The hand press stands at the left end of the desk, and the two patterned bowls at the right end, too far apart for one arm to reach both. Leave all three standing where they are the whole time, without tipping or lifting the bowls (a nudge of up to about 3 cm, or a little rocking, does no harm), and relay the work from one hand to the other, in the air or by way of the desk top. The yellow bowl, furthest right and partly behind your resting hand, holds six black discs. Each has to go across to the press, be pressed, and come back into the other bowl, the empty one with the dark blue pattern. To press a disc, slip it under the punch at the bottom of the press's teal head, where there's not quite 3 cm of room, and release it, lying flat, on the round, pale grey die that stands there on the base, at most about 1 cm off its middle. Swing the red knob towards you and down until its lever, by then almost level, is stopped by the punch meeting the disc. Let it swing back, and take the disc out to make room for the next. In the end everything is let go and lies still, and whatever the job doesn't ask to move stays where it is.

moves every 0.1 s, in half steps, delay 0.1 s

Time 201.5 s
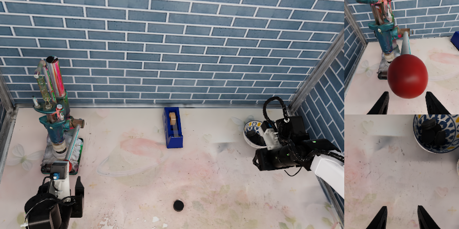C550 R601694370491592539598501520044 L458677336494538592600503505053

hold
L500498504
L500496504
L500496504
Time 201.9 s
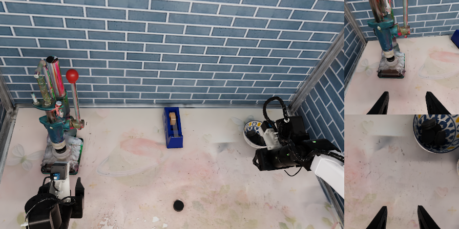C550 R601694370491592539598501520044 L458678336494539592600503505053

L500494504
L500494504
L500494502
L500496502
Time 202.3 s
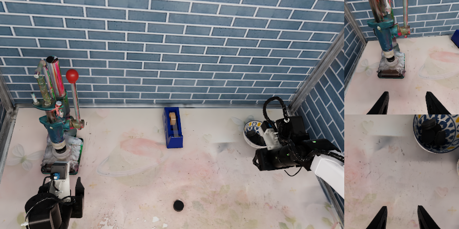C550 R601694370491592539598501520044 L457677336494539592600503505053

hold
hold
hold
hold
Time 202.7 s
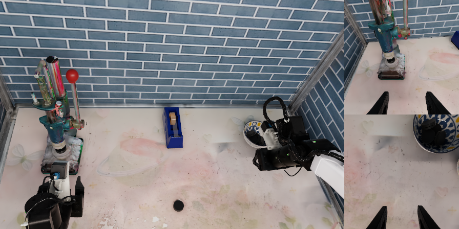C550 R601694370491592539598501520044 L457677336494538592600503505053

hold
L500502502
L494506513502500500500
L487510529504498498500
L478514546506496499500
L469516559510494499500
L464512570516492500500
